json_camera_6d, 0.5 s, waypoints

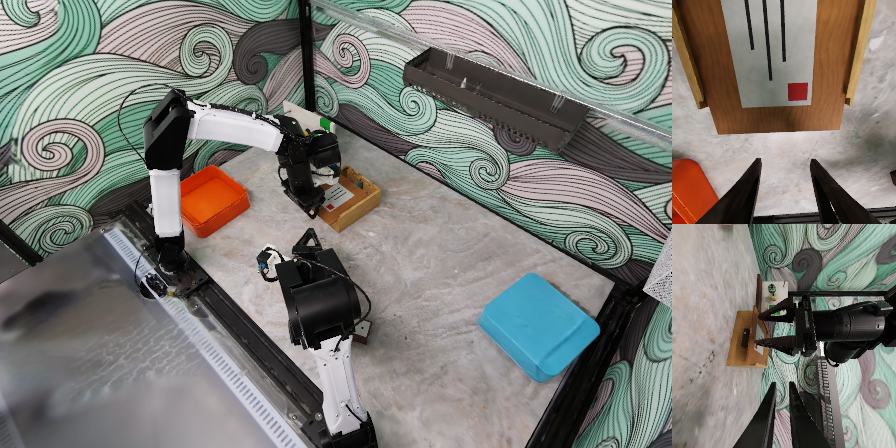R -60 25 878, 3 -77 64, -1 -64 -77, 15. L -77 -39 983, 7 60 80, 64 58 -50, 53. Camera 821, 0 -64 -77
{"right": {"position": [-0.060, 0.025, 0.878], "rotation": [-0.999, -0.019, 0.025, -0.007, -0.640, -0.768], "gripper": 0.015}, "left": {"position": [-0.077, -0.039, 0.983], "rotation": [0.764, -0.549, 0.339, 0.641, 0.585, -0.497], "gripper": 0.053}}

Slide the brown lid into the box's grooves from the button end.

{"right": {"position": [-0.058, 0.026, 0.867], "rotation": [-0.999, -0.027, 0.023, -0.001, -0.632, -0.775], "gripper": 0.015}, "left": {"position": [-0.076, -0.025, 0.999], "rotation": [0.744, -0.584, 0.325, 0.661, 0.576, -0.481], "gripper": 0.054}}
